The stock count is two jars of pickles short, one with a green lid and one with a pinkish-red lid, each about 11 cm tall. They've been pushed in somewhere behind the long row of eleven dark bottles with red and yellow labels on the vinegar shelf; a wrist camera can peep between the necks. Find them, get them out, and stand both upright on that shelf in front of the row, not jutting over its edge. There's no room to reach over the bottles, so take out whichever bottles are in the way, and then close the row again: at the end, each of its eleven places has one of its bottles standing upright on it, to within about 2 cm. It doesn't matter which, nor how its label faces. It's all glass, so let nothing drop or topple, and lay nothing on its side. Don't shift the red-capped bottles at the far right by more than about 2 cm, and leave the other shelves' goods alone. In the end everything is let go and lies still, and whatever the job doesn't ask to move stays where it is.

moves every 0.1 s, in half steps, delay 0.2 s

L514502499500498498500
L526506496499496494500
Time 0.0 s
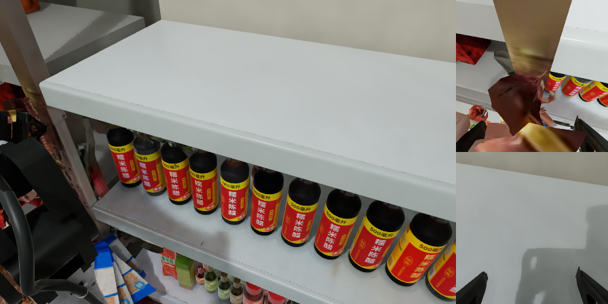C540 R594556342515552584599498483092 L401584373512554583599501485092

L551506491501494496500
L577496487504496501500
L592492482509498502500
L592494480509498502500
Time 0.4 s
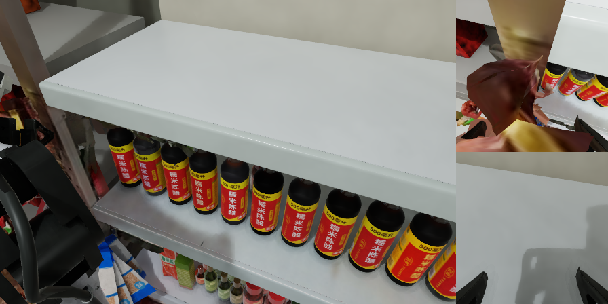C540 R594556342515552584599498484092 L405589372513556582599497487092

L576502483506498501500
L574506484506498499500
L576508481508498498500
L575506479510498498500
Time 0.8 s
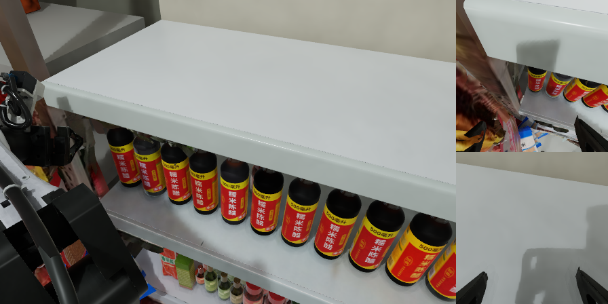C540 R594556342515552584599498483092 L419590369512553584599498487092

L577504479512500499500
L579508478512500497500
L577510479510500498500
L575510479512500497500
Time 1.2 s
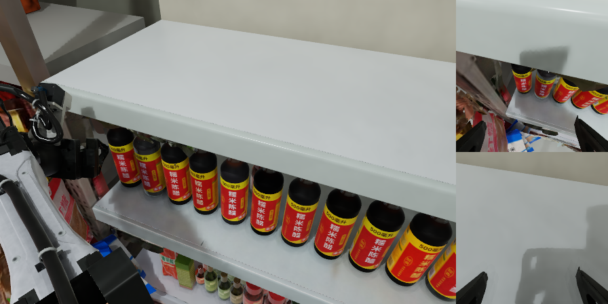C540 R594556342515552584599498483092 L432592366513548587599499485092

L575510479512500497500
L571514478511500495500
L569512479511502495500
L569514479511502495500
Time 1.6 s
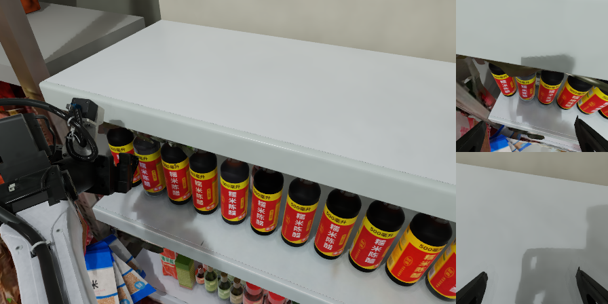C540 R594556342515552584599498483092 L447595362517542589598500481092

L552510484509500496500
L548512485509500496500
L552512486511502495500
L562512482514506497500
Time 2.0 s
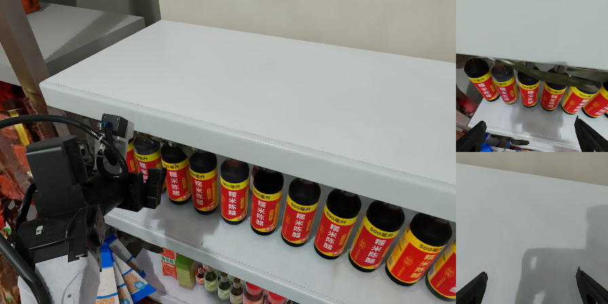C540 R594556342515552584599498483092 L460597359523536590597500475092

L558512483513504495500
L552514486513502495500
L546512488511502495500
L521506493507496496500
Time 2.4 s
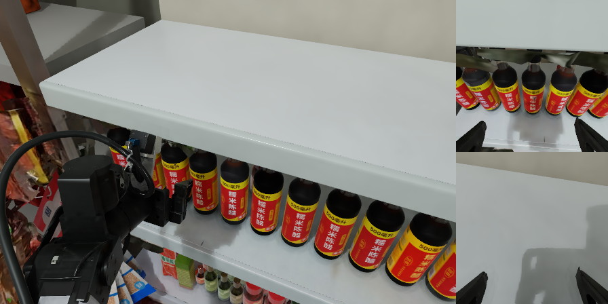C540 R594556342515552584599498483092 L473601355534530589594500465092

L516502497507494496500
L520498498510496498500
L525500494510500498500
L514498497508498498500
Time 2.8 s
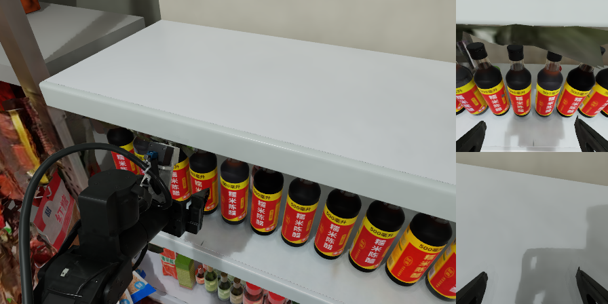C540 R594556342515552584599498483092 L480603353538527588592499461092

L510496500506496499500
L510494500506498499500
L510496500505498497500
L511500502
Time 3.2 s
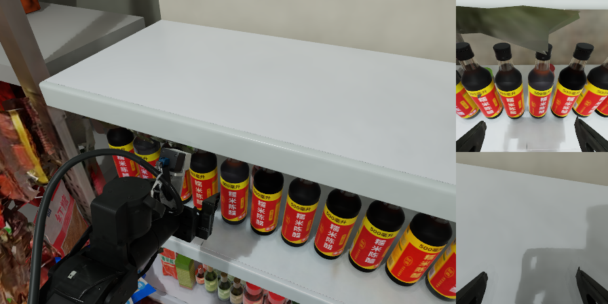C540 R594556342515552584599498483092 L484605353540525588591500458092

L513500501504498499500
L511500502
L505500503502498500500
hold
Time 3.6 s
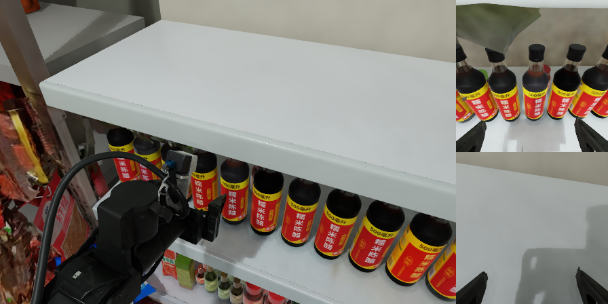C540 R594556342515552584599498483092 L487605352542524588590500457092

L499496504
L498496502
L498496502
L498496502
L498496502
L498496502
L498496502
hold
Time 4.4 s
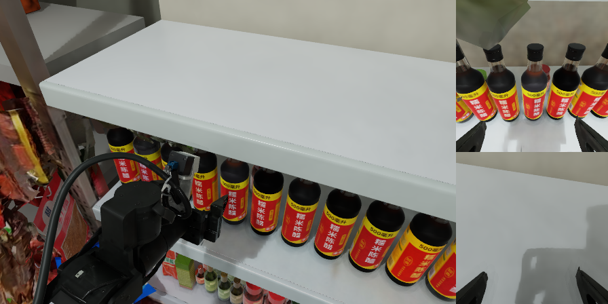C540 R594556342515552584599498483092 L488605352542524588590500457092

hold
hold
hold
hold
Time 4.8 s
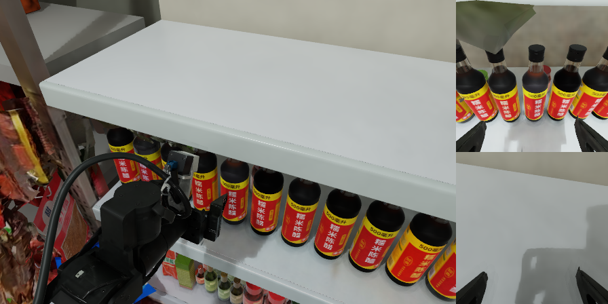C540 R594556342515552584599498483092 L487605352541523588591500458092

hold
L503510497502500500482
L505520497506500499482
L503532495505500497491
L501532494507498496500
L503534495507498496500
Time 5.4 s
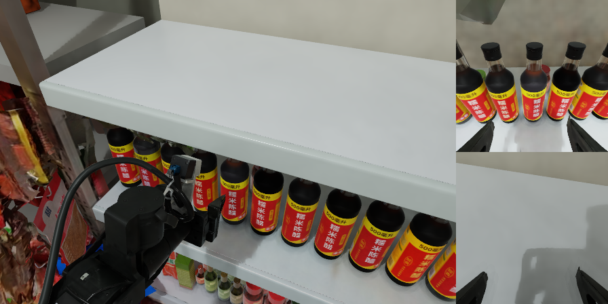C540 R594556342515552584599498483092 L488608352542522588590500457075

L505538497507498496500
L504542501
L505542503
L506538509498496500500
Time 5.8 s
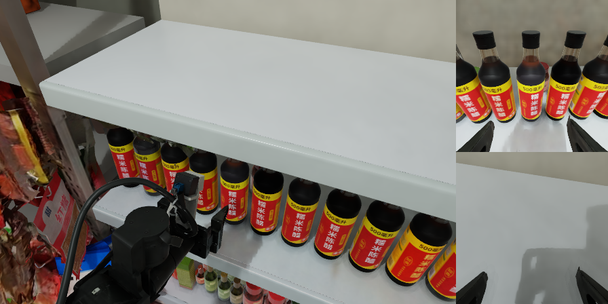C540 R594556342515552584599498483092 L490614352543517589590500457075

L509540514493496504500
L511536522491494506500
L511528524493494504500
L511518530495496503500
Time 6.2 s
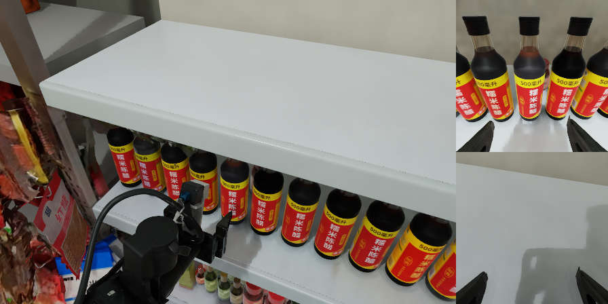C540 R594556342515552584599498483092 L492620354541517589591500458075

L510508535497496503500
L505502523
L506492525
L506476529505498495500
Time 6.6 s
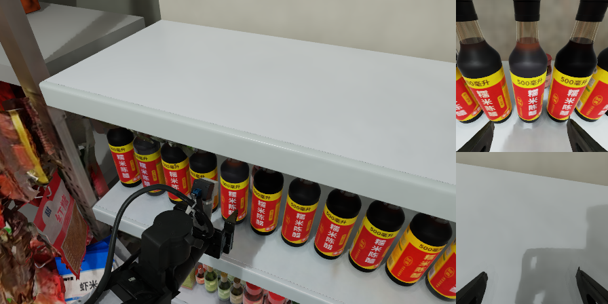C540 R594556342515552584599498483092 L495625358540522589591501459075

L507478533
L508472525
L510466525505500495500
L510466525507500494500
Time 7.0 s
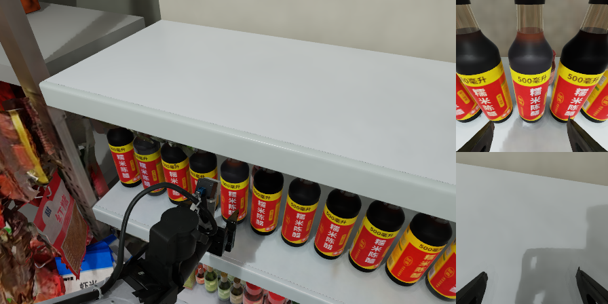C540 R594556342515552584599498483092 L495628361538524589592501461075

L510462528507500494500
L510468528505500495500
L510468528505502495500
L509466523507502494500
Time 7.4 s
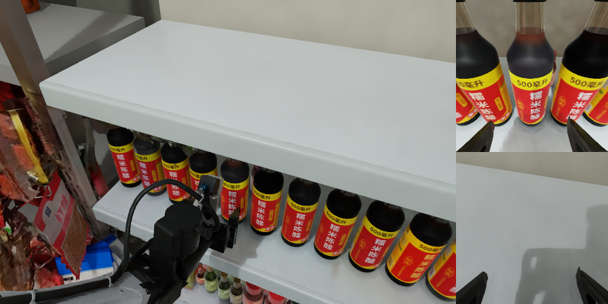C540 R594556342515552584599498483092 L496628363537525589592501461075

L508464519507502494500
L505464515507500494500
L505464515507500494500
L505464515507500494500
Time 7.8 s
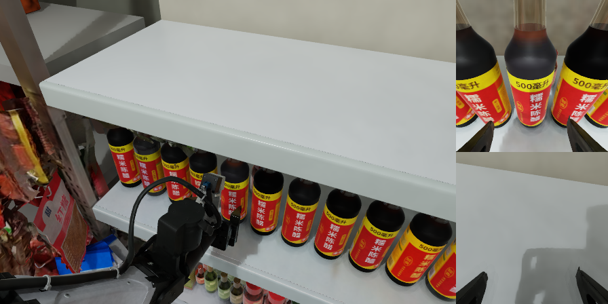C540 R594556342515552584599498483092 L496629364538526589592501461075

L505464515507500494500
L505464515507500494500
L505464513507500494500
L505464513507500494500
L503472512505500497500
L500478508
L502478508
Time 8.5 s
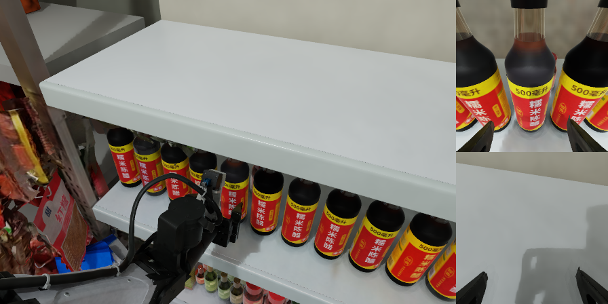C540 R594556342515552584599498483092 L497627365538524589592501461075

L500480508
L500480508
L502480508
L502480508
L502480508
L502480508
L502480508
L502480508
L502480508
L501484506
L501490504
L500494502
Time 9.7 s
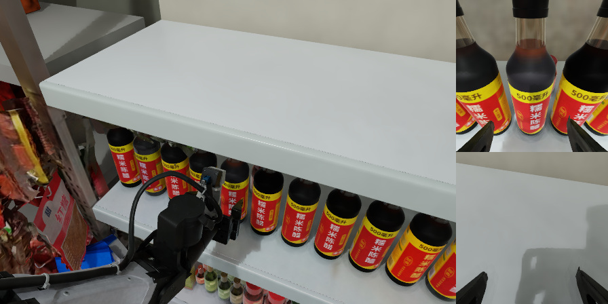C540 R594556342515552584599498483092 L497625366538523590592500461075

hold
hold
hold
hold
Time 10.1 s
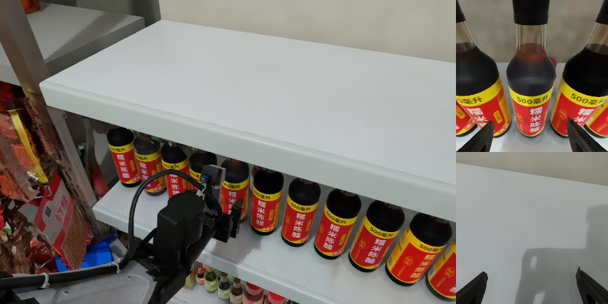C540 R594556342515552584599498483092 L497624366538523590592500461075

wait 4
L504502507
L508502517
L512506528502502500500
L514510534
L516516533
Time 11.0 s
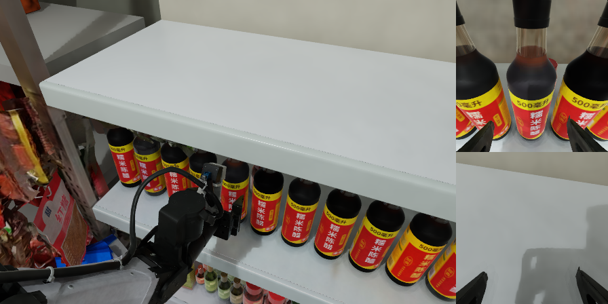C540 R594556342515552584599498483092 L498624368538522590592500461075

L517516529
L516512525
L513512524
L513512522
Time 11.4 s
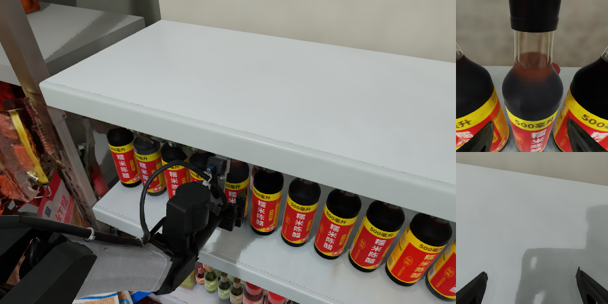C540 R594556342515552584599498483092 L500625373538521590592499461075

L511512522
L511512520
L511512522
L511514520
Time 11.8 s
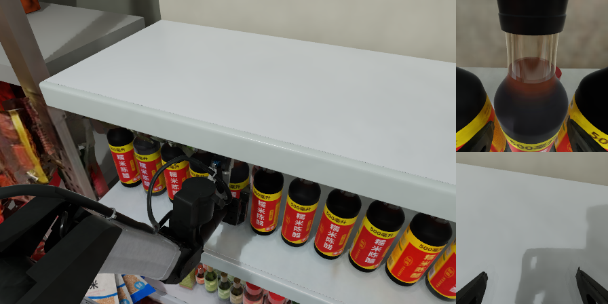C540 R594556342515552584599498483092 L502626377539521590592499461075

L511514520
L507512513
L504508507
L501506504498500502460
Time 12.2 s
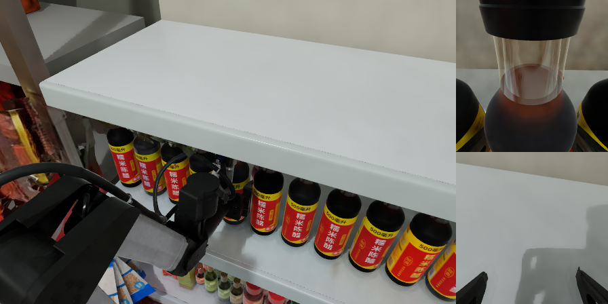C540 R594556342515552584599498483092 L504627381539521590592499460075

L500508502498500502460
L500508502498500502460
L500508502498500502460
L502508502498500502460
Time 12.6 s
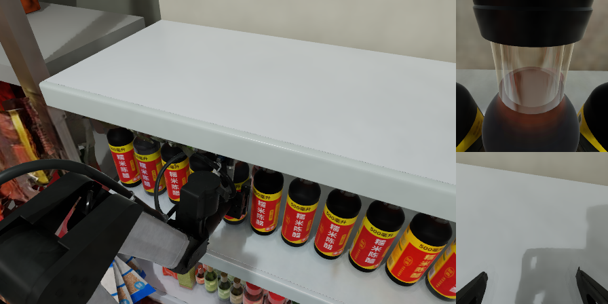C540 R594556342515552584599498483092 L504626381539521590592499460064

L503470505507500496490
L506430511517500492490
L504406507522498489490
L500384502529496483490
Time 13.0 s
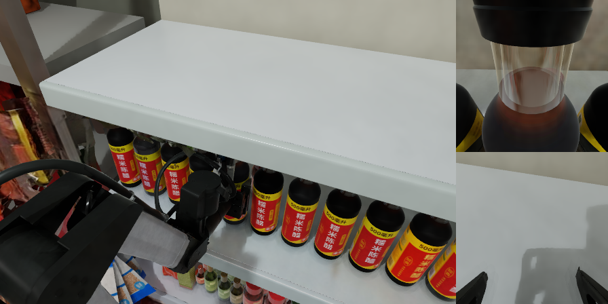C540 R594556342515552584599498483092 L504626382539522590592499460064

L501384496531496483490
L502384489529496483490
L495396487526494486490
L496408480524496487490
